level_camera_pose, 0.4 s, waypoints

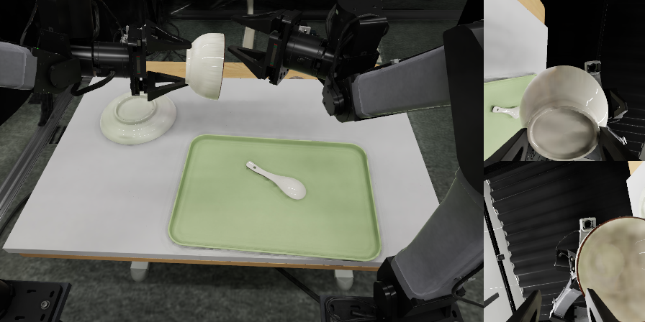R -13 297 505, -91 -7 42, -16 97 -20, 46. L -114 354 512, 96 21 18, 20 -98 8, 71. Camera 562, -2 78 63, 100 3 0
R497574376409493542484597480046 L472589378596521518520402508071

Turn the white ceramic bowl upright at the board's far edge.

R487578383409498542487596477046 L472588378596520518519402506030
